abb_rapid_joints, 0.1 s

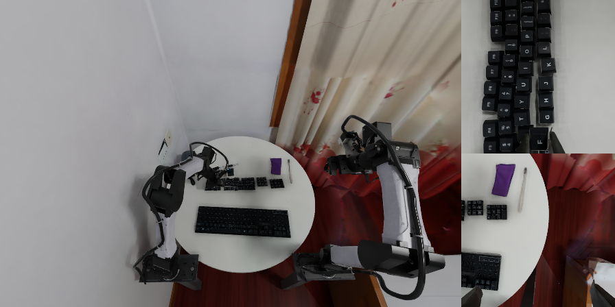R joints -12 77 99 -85 -7 -12, 275 -347 319, 46 2 -89, 3 -100 -1, 92. L joints -17 119 82 -42 29 71, 382 108 47, 3 -50 -86, -100 1 -3, 15. Camera -127 53 883, 65 1 -76, -1 -100 -2
T_ROB_R: MoveAbsJ [-12.3,77.4,98.6,-84.7,-6.5,-11.9], vmax, fine, tool0;
T_ROB_R: g_MoveTo 91.8;
T_ROB_L: MoveAbsJ [-17.3,119.2,82.2,-42.3,28.8,71.1], vmax, fine, tool0;
T_ROB_L: g_MoveTo 15.1;

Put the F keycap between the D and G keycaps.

T_ROB_L: MoveAbsJ [-17.1,119.3,81.1,-41.4,28.8,71.0], vmax, fine, tool0;
T_ROB_L: g_MoveTo 10.9;
